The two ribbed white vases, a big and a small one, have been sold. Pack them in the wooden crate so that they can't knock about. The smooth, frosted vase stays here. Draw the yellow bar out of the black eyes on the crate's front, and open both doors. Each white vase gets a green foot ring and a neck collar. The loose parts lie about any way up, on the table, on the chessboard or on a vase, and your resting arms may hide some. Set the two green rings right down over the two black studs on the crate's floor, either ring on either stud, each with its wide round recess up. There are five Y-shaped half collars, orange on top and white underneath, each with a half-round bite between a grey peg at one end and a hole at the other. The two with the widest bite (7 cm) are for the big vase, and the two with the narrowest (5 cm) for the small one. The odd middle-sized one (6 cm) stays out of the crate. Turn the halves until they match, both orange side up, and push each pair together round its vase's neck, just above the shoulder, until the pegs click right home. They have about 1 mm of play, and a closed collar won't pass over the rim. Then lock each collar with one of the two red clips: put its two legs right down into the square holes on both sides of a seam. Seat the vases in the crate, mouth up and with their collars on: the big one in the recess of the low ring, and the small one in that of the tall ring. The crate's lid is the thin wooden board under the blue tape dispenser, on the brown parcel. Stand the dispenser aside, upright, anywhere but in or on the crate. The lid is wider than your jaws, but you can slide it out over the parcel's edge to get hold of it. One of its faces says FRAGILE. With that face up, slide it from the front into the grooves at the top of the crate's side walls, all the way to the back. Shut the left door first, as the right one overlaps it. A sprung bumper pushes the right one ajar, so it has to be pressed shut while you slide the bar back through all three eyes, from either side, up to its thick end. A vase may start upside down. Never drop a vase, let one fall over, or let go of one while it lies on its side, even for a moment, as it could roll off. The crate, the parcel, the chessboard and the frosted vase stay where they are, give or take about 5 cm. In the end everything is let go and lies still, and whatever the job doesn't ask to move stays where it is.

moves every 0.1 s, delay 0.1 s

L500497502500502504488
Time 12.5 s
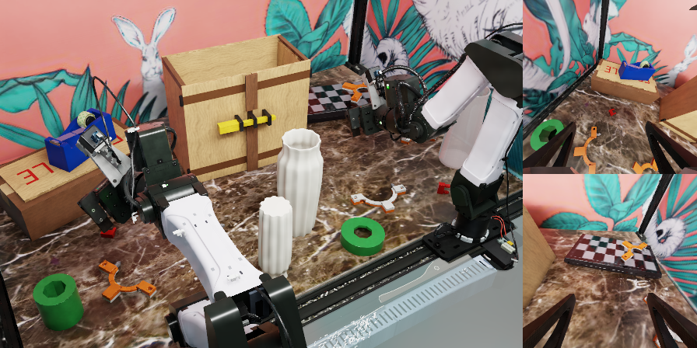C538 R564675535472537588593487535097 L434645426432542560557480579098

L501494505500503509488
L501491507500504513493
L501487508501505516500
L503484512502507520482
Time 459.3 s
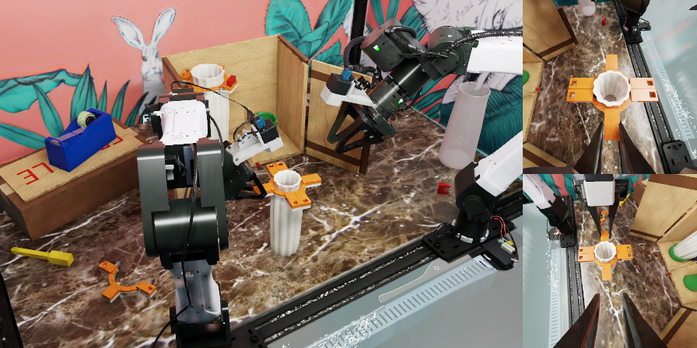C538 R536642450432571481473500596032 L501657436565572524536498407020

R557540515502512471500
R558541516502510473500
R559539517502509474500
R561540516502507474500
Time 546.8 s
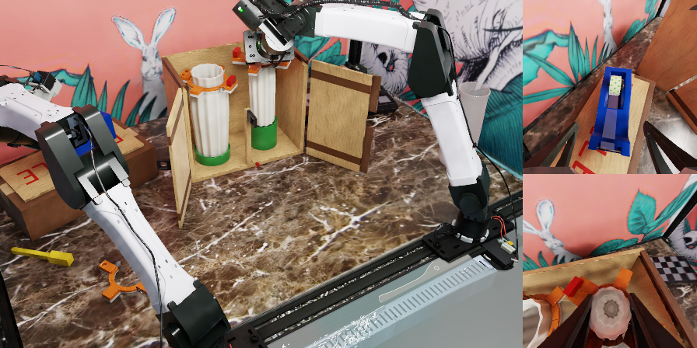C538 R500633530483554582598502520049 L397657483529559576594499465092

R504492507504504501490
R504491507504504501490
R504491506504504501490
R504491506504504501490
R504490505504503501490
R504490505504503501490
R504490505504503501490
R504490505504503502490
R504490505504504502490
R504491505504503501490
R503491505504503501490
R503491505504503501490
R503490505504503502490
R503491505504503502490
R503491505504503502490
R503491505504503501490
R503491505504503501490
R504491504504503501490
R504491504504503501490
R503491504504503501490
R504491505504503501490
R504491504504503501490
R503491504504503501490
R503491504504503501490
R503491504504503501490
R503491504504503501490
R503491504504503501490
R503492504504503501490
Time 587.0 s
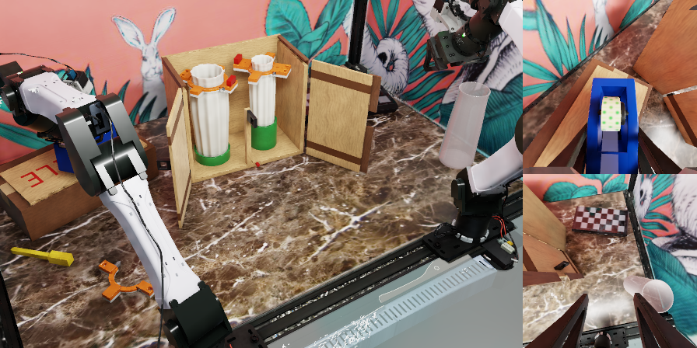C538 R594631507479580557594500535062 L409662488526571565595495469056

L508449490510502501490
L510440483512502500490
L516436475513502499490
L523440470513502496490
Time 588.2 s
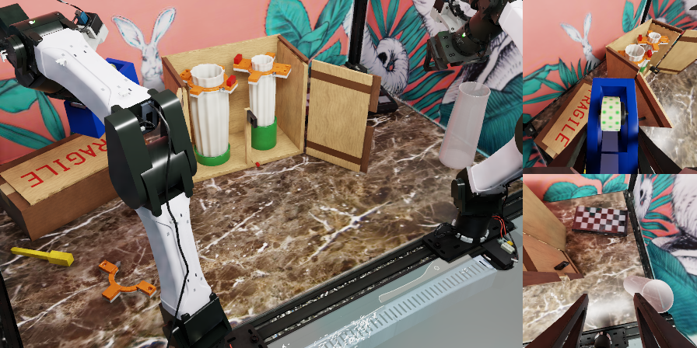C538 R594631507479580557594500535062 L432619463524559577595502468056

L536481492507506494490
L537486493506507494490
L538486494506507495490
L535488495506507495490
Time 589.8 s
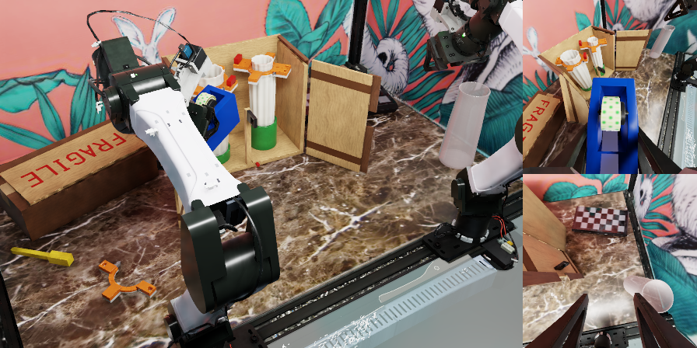C538 R594631507479580557594500535062 L476624440539555574587504450056

L502533523505502505490
L501532525506502505490
L500529526506502505490
L500530528506501505490
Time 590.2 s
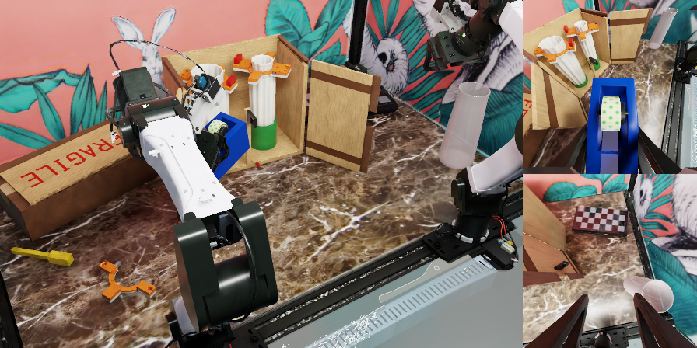C538 R594631507479580557594500535062 L480637441541558571585505447056

L502530530506501505490
L502529530506501504490
L504530531506500504490
L504530533505500504490
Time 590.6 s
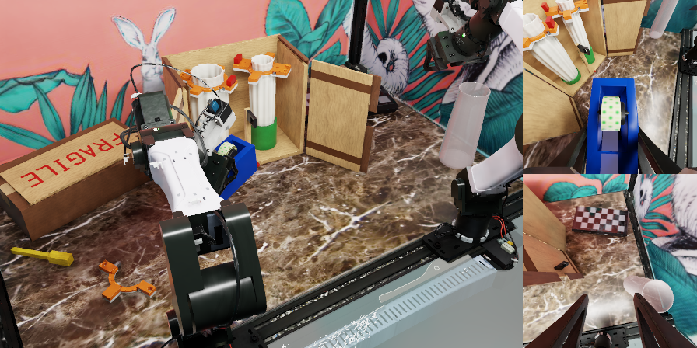C538 R594631507479580557594500535062 L484650443542561568583505444056

L506530534505500503490
L508532533503501502490
L510530531504501502490
L511526530504501502490
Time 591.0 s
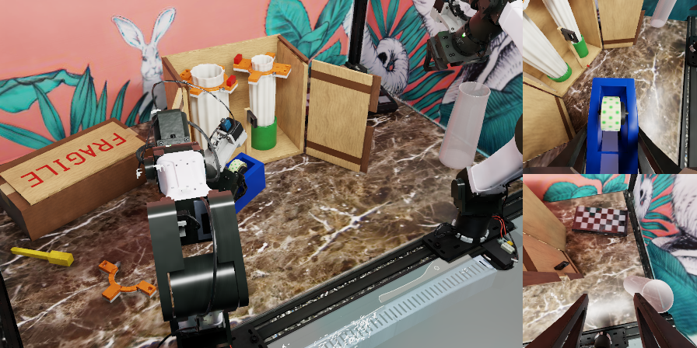C538 R594631507479580557594500535062 L488662446543564564581504442056

L508519527505501502490
L503515525506500502490
L500513523507499501490
L499513521507499501490
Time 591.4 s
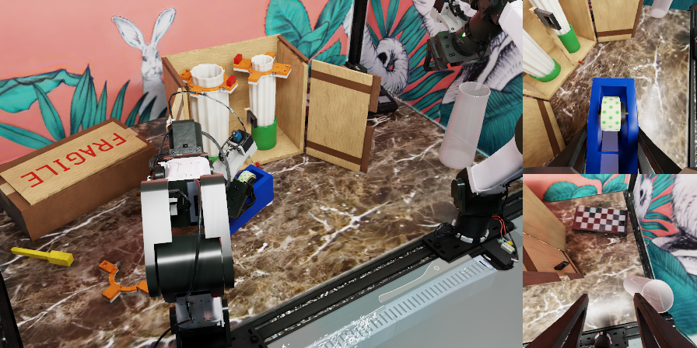C538 R594631507479580557594500535062 L491670448544566561580503440056

L499509519506499501490
L499507517505499501490
L499506516505499501490
L500508515505500500490
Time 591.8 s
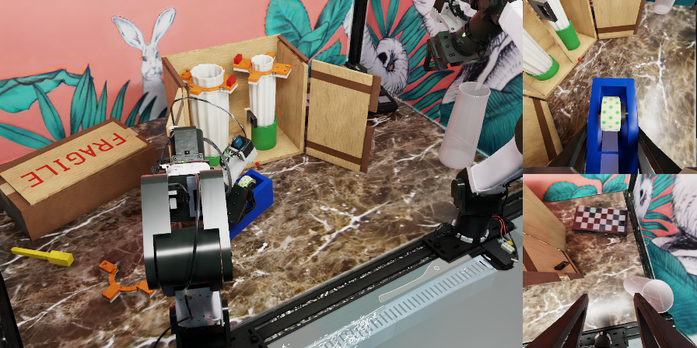C538 R594631507479580557594500535062 L491673449543566562580504440056

L500511513504500500490
L500512513503500500490
L500510513503500500490
L500506514504500500490
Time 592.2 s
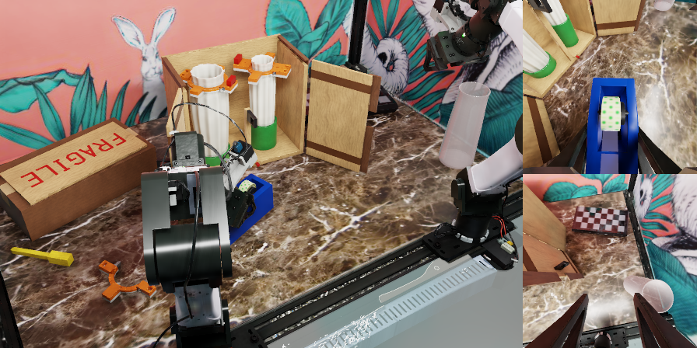C538 R594631507479580557594500535062 L491676449543567561580503440056

L500503514505500500490
L500502514505500500490
L500502514505500500490
L500502513505500500490
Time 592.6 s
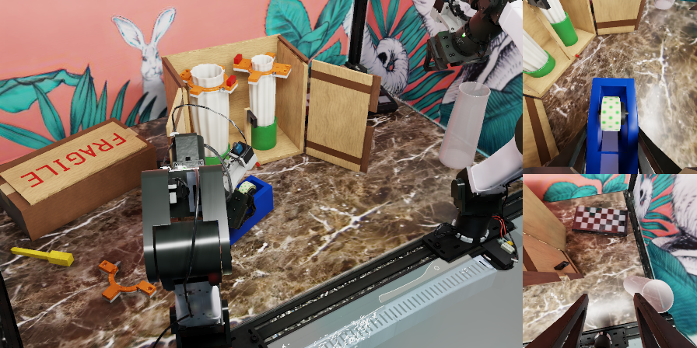C538 R594631507479580557594500535062 L491677449543567561580503440056

L500502513504500500490
L500502513504500500490
L500502513504500500490
L500502513504500500490
L500502513504500500490
L500502513504500500490
L500502513504500500490
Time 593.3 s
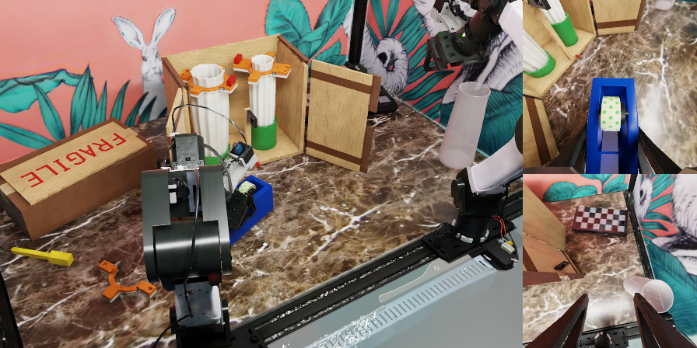C538 R594631507479580557594500535062 L491677449543567561580503440056

L500500512504500500490
L500497511505500501490
L500495509505500501490
L499495508505500501490
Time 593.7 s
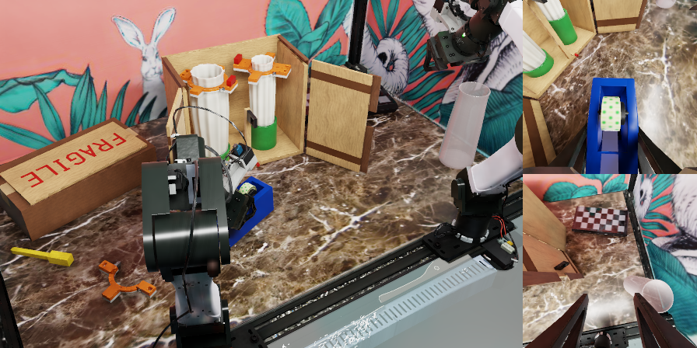C538 R594631507479580557594500535062 L492678450543567561580503440056

L498496507504500501490
L498496506504500501490
L498496506504499501490
L498496506504499501490
L498496506504500501490
L499496507504500501490
L499495507504500501490
L499495507504500501490
L498495507504500501490
L499495507504500501490
L499500507504500500490
L500504507505500499490
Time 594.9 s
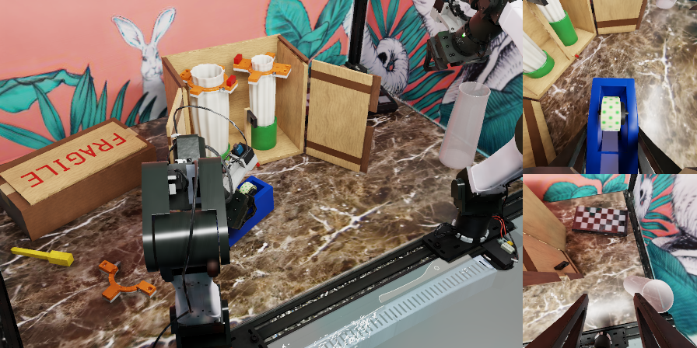C538 R594631507479580557594500535062 L491678450543566561580503440056

L500510506503500498490
L500513503502500497490
L500510504502500497490
L501506505503501497490
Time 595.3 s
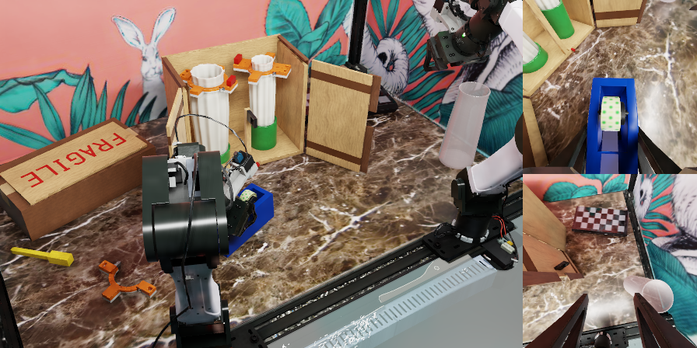C538 R594631507479580557594500535062 L492684450543568559580501440056

L500501506504501498490
L500500506504501498490
L501500505504501498490
L501502504503501498490
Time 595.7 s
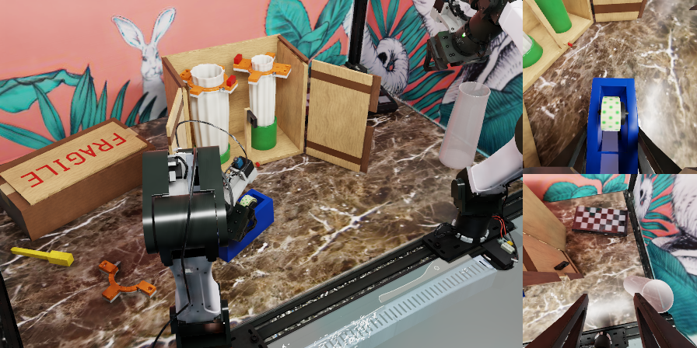C538 R594631507479580557594500535062 L492686449544568559580500441056

L501503502502501498490
L501504501
L501506500501501498490
L500507498500501498490
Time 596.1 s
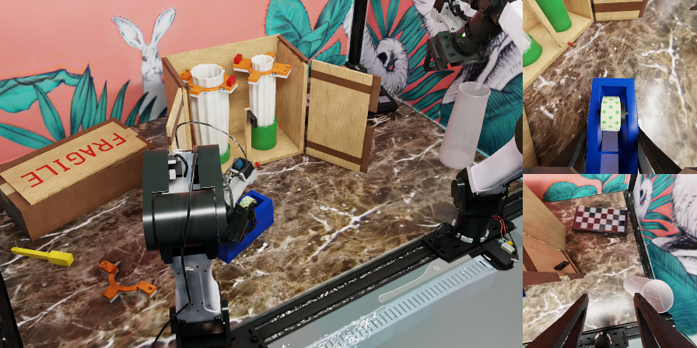C538 R594631507479580557594500535062 L492687450544568559581500441056

L500508497499501499490
L500508497
L501508497
L501508497
L500508497
L500508497
L500508497
L501508497
L501508497
L500508497
L500508497
L501508497
L501508497
L501508497
L501510495497501499535
L502512492496501499535
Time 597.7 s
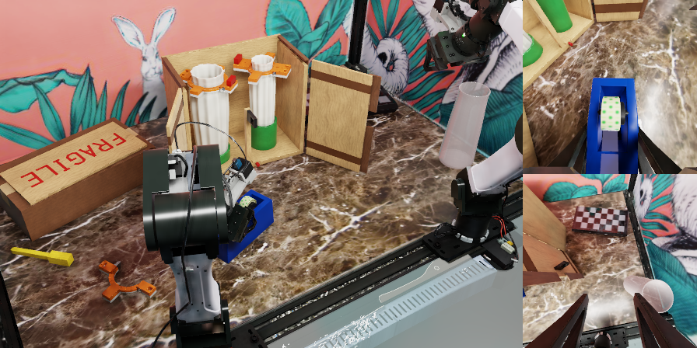C538 R594631507479580557594500535062 L492687450544567560581500441061

L500511482492502499524
L498512470487502499500
L493501464486502499500
L491489462488502500500
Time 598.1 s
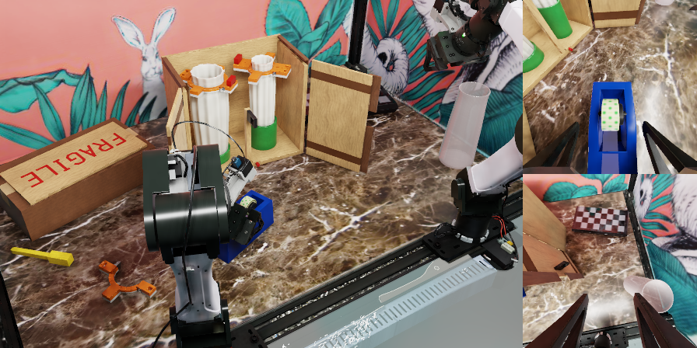C538 R594631507479580557594500535062 L492685449547565560579499439089

L490475462489502499500
L492468462489502498500
L492465463489502496494
L493465464490503494494
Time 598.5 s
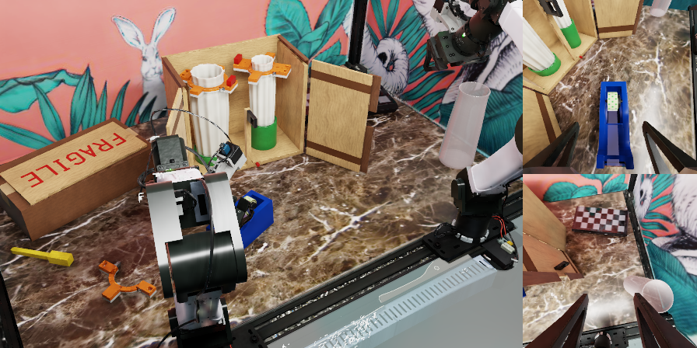C538 R594631507479580557594500535062 L487671445546563563579503439088

L481467464490497491479
L471468464491491488482
L472476469490488488473
L482483474490490488482
